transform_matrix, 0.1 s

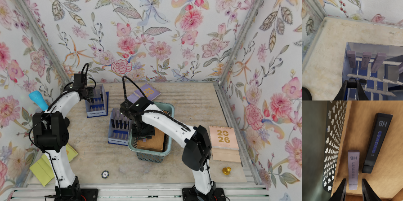R 226 -24 164, -2 -3 -100, 8 -100 3, 24. L 545 351 134, 62 24 -74, 26 -96 -10, 13. Camera -123 -61 884, 63 0 -78, 0 -100 -1
right matrix: 0.997 0.077 -0.015 0.226 0.076 -0.997 -0.030 -0.024 -0.018 0.028 -0.999 0.164; gripper: 0.024
left matrix: 0.738 0.259 0.624 0.545 0.132 -0.961 0.243 0.351 0.662 -0.097 -0.743 0.134; gripper: 0.013

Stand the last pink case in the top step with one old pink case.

right matrix: 0.997 0.076 -0.010 0.226 0.076 -0.997 -0.003 -0.021 -0.011 0.002 -1.000 0.167
left matrix: 0.791 0.250 0.558 0.541 0.142 -0.963 0.230 0.349 0.595 -0.102 -0.797 0.107; gripper: 0.008
